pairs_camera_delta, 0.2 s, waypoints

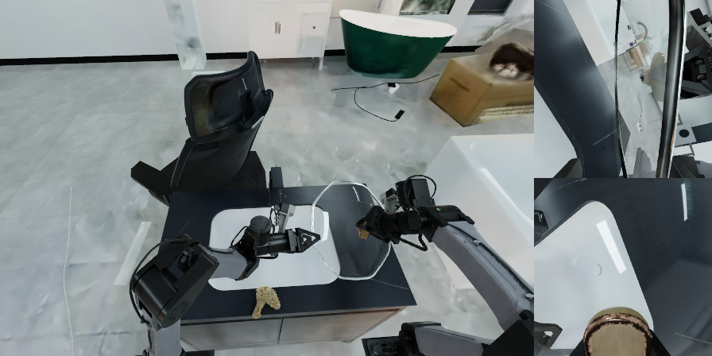R 292 147 739, -37 25 90, 82 54 18, 34. L 134 181 742, 96 -6 26, 24 -28 -93, 60. Camera 808, 0 -66 -75

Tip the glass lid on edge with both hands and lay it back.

R: grip=-34 | L: position x=+7 y=-9 z=-4 rotation rx=+1.6 ry=-0.1 rz=-1.3 grip=+1
